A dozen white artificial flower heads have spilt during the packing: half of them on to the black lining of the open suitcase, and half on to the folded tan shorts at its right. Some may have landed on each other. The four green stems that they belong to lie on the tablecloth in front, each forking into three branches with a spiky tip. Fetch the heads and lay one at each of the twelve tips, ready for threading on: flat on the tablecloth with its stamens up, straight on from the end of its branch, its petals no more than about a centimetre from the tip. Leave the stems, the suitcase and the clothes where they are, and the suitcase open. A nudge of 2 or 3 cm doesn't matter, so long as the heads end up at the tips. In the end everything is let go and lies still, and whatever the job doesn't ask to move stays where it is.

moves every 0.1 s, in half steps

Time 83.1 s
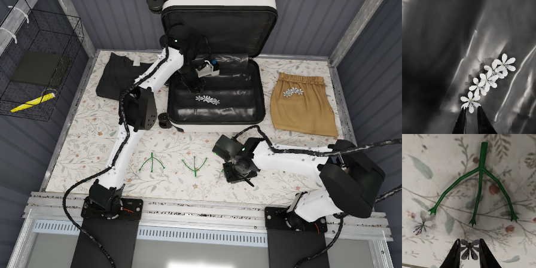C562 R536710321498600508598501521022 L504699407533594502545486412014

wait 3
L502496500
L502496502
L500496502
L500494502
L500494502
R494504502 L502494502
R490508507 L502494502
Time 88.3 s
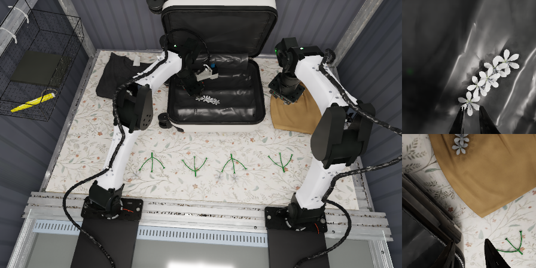C562 R579679386514598517573501432035 L503702405534594504545487411018

R547504565510524499500 L502484506506500498500
R545508563510522499500 L502484506506500498505
R543510567512522499500 L502484504506500498505
R550514579512524499500 L502484504506500498500
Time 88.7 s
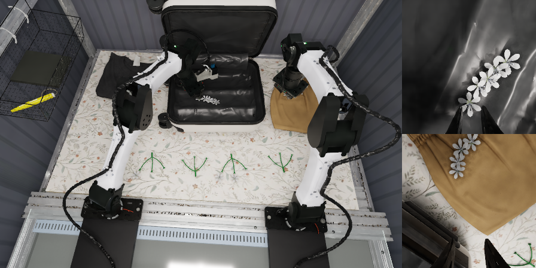C562 R585683395516597516565502424035 L503702405535594504545488411022

R545512563510520499500 L500482506506500498500
R543520561508514499500 L502482506508500497506
R543522561510510499500 L502482506506500498506
R543526567510510499500 L502482504506500498500
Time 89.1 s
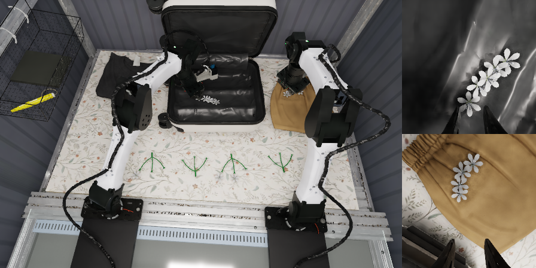C562 R591689403517597516559503419035 L503702405535594504544488411028

R543534561508506497500 L503482508508498497500
R538532557508504497500 L502482506508500497500
R532526550508500497500 L502482506506500498500
R525508540508500499500 L503482508506500498500
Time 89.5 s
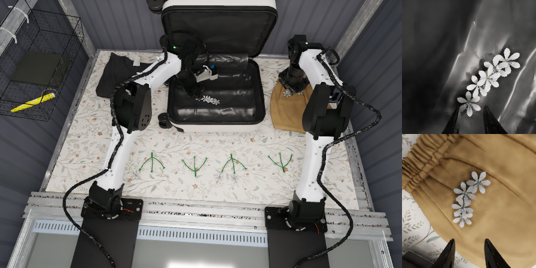C562 R596698409518597515556502417034 L503702405535594505544488411028

R523504534508498499500 L503484508506500498506
R520502533508498499500 L503484508506500498506
R518506531508498499500 L503484508506500498500
R516508529506498500500 L502484506506500498500
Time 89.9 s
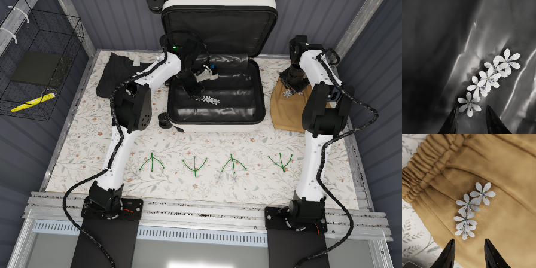C562 R598700412518597516556503417034 L503702405535593506544489411033

R514504525506498500500 L502484506
R514500525508498499500 L502486504
R514500525508498499500 L502490504
R514502525508498499500 L500492502
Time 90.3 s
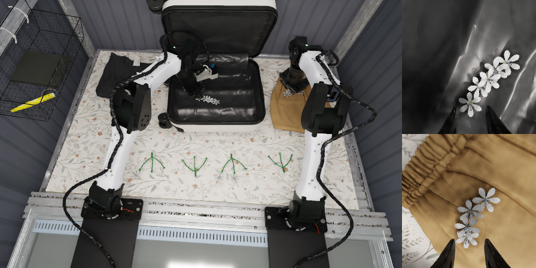C562 R598702413518597516557503418034 L503702406536593506544489411033

R514502521506498500500 L500492502
R511498519 L500490504
R509492519506500500500 L502488504
R509488519508500499500 L502486504
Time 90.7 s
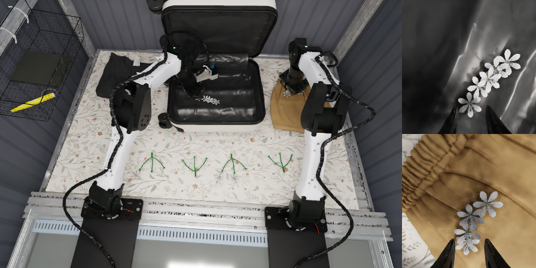C562 R599704414518597516557503418034 L503702405535593506544489411033

R509486517506500500500 L502488504
R509488513 L500488504
R509488513 L500488504
R509490511 L502488504
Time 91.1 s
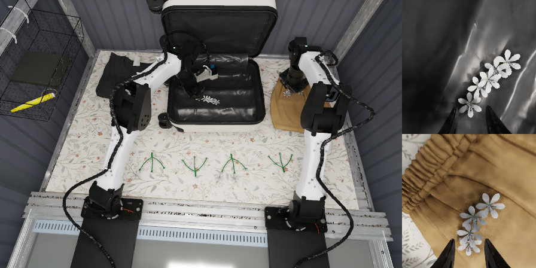C562 R599704414518597517557504418034 L503702405536593506544489411033

R509490511 L502488504
R509490511 L502488504
R509490511 L500488504
R509492507 L502488504
R506496504 L502488504
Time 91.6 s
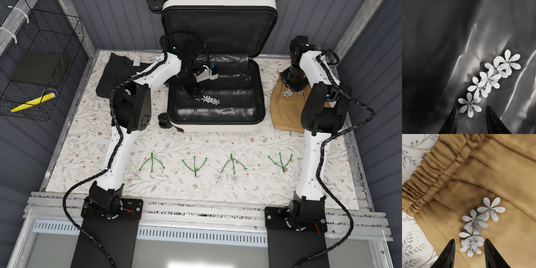C562 R600703416519597518556505417034 L503702405536593506544489411033

R502498502 L502488504
L500488504
L500488504
L502488504
L502488504
L502490504
L500490504
L500490504
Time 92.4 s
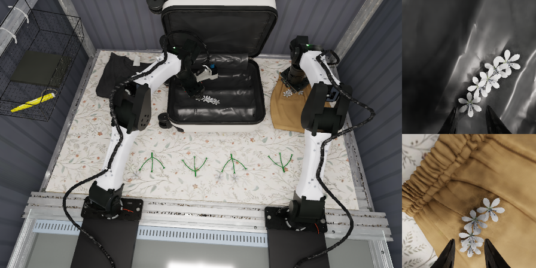C562 R600703416519596518557505418034 L503702405536593506544489411033

L502490504
L502490502
L502490504
L500490504
L500490504
L500488502502494500500
L500488502502490502500
L500488500500482504500
L496492500500474506500
R500506500 L498498500499466508500
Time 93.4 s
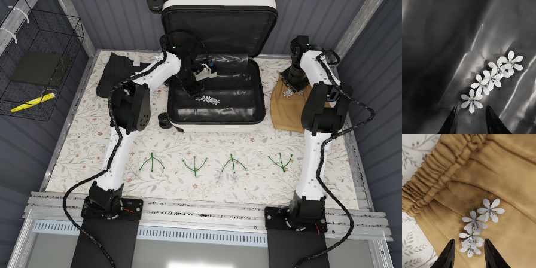C562 R600703416519596519557505418034 L502701406533594509552490415033

R502514498 L500500500499462508500
R502520496496500500500 L502500504499462508500
R500526496 L498500504498464506500
R500526494494500500500 L496498504500470506500
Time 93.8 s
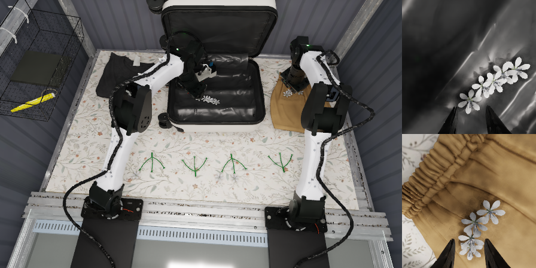C562 R600704416519597518556504418034 L502702405527595512566491425033

R498526494 L496498504500474506500
R500522496496500500500 L498498504500476504500
R500520498 L500498504500480504500
R500520498496498500500 L500498504500484504500
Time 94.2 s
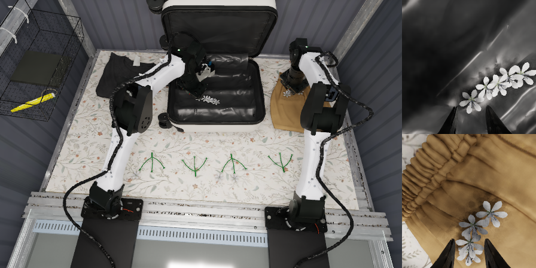C562 R600706415519597516557503418034 L502702405524596514573492432033

R498516498 L500498504502490502500
R498510498 L500498504502494502500
R500504500
hold
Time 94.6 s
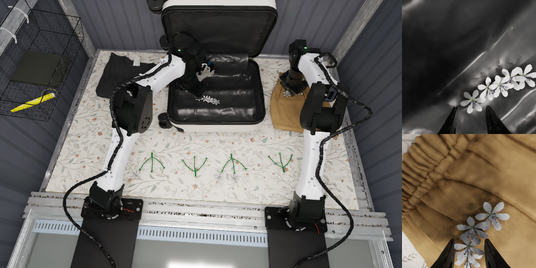C562 R600708415519597515557502418034 L502702405523596515575492435033

hold
hold
hold
hold
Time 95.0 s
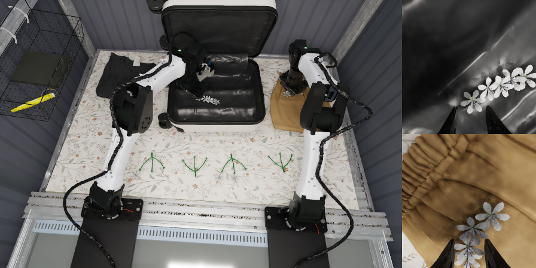C562 R600708415519597515557502418034 L502702405522596515576493435033

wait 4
R498504498
R498504496
R498502496
R498504496
R498504496
R498504496
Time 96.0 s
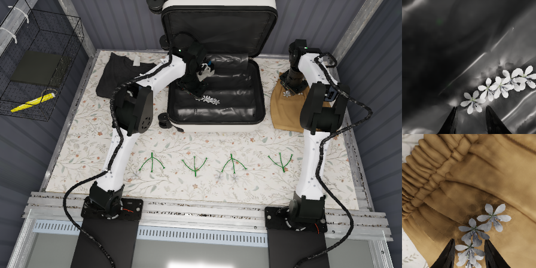C562 R600707416519597516557503418034 L502702406522596516576493435033

R498504496
R498504496
R498502496
R498504496
R498504496
R498504496
R498504496
R498502496498500500495
R498504496498502500495
R498504496498500500494
R498502496498500500494
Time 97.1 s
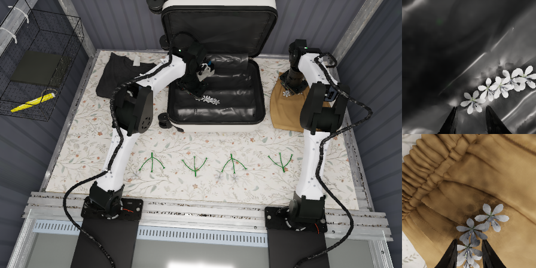C562 R600707416519597516557503418027 L502702406522596516576493435033

R498502496498500500494
R498502496498500500494
R498502496498500500494
R498502496498500500494
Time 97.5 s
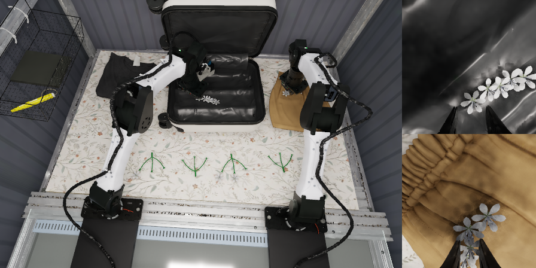C562 R600707416519597516557503418022 L502702406522596516576493435033

R498502496498500500495
R498502498498500500495
R500484500500502500507 L499498492
R502466504 L501496486
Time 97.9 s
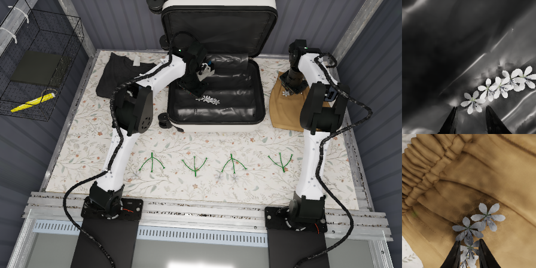C562 R600707415519597515557502418022 L502702406523596516576493435033

R502466504 L500502478500500500495
R502470506 L500512468498500500495
R500486500 L498524466496500502494
R500488500 L498530472496498502494
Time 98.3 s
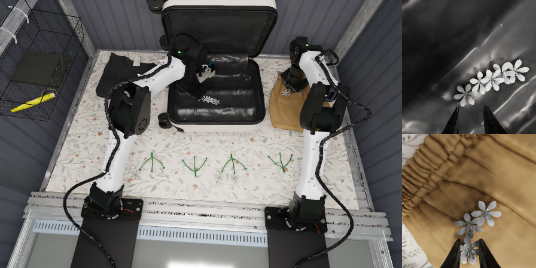C562 R600705415519597515557502418022 L503701402523596517575493434027

R500488504 L497530480496498502494
R500488506 L495530484496498502494
R500486506 L495526486498498502494
R502486506 L495524488498498502494
